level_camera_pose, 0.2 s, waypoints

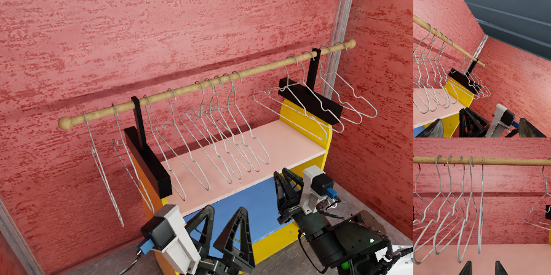R 148 453 497, -41 -39 82, 90 -1 44, 21. L 15 366 316, 39 -37 84, 68 -50 -53, 70. Camera 952, -2 57 82, 100 3 0
R537613374459461582590499544021 L504592329539463584568450447070

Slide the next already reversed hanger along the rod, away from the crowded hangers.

R536614374459462583590497544021 L504591329539463584568450447070
